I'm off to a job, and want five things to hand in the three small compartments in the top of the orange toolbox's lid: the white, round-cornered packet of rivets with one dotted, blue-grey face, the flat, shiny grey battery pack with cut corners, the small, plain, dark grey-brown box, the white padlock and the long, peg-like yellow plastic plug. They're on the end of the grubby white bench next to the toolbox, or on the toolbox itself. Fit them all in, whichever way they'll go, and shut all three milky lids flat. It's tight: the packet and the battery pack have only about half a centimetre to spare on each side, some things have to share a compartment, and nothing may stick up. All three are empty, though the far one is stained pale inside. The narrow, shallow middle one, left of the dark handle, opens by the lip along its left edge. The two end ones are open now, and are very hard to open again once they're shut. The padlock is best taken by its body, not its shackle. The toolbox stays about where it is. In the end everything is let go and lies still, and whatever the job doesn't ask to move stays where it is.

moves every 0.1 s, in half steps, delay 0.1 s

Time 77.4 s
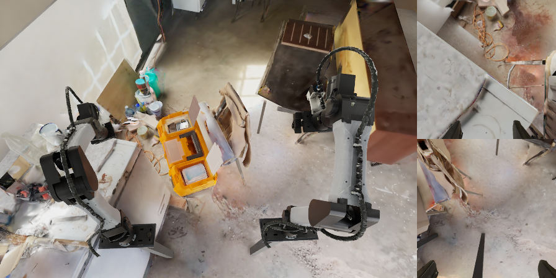C558 R581654356499590544600500502093 L375706382483589543590497543048

L365516439492494500500
L365518445493494498500
L362522453493494498500
L367532456493494495500
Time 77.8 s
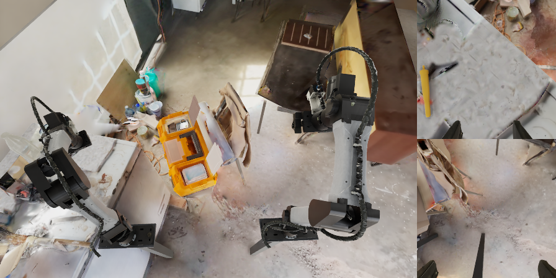C558 R581654356499590544600500502093 L353705371476589539586501551048

L376538459493494495500
L408542471495496494500
L434544482495498494500
L469538496496502493500
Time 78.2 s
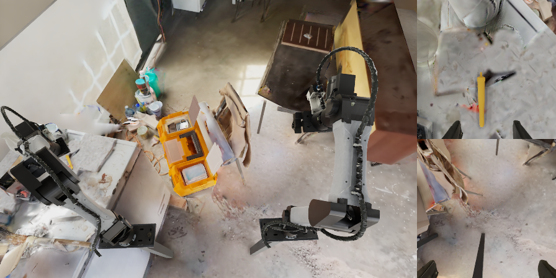C558 R581654356499590544600500502093 L332708363472590534581504558048

L487530504499504493500
L498524510500504492500
L500522511502504493500
L500522511502504493500
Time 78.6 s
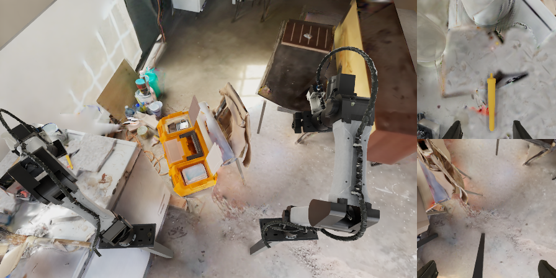C558 R581654356499590544600500502093 L330709362472590533581504558048

L501522510502504493500
L500518508500504494500
L500512506
L498502504
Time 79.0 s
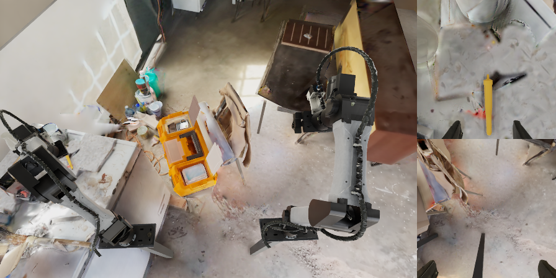C558 R581654356499590544600500502093 L330712363475591533582502557048

hold
hold
hold
hold
L496520501501496501485
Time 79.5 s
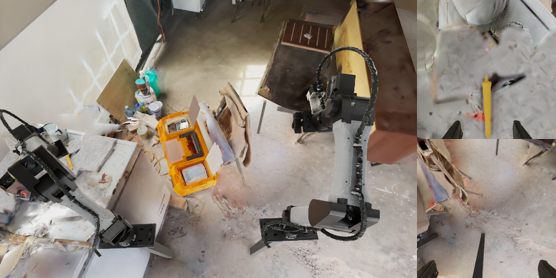C558 R581654356499590544600500502093 L330712363475591534583501556048

L493542504503494503485
L496564501503494503492
L503584494
L507580490497496497500
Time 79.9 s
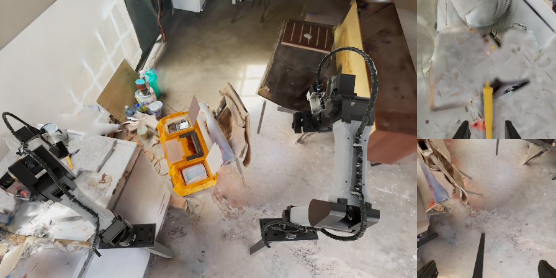C558 R581654356499590544600500502093 L329717364474590535582502557034

L503564492
L500538494
L500522494
L502512496
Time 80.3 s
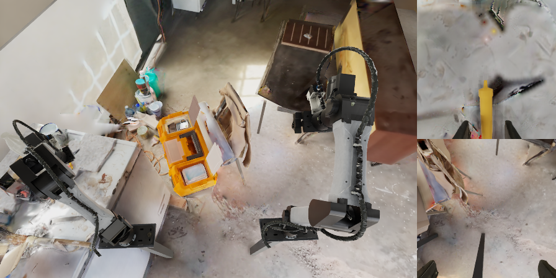C558 R581654356499590544600500502093 L330725363475591534582501557034

L503512494
L505514490
L506512492
L503508494
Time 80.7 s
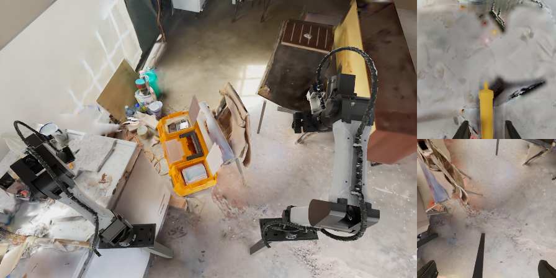C558 R581654356499590544600500502093 L331727363475590534582501557034

L500502497
hold
hold
hold
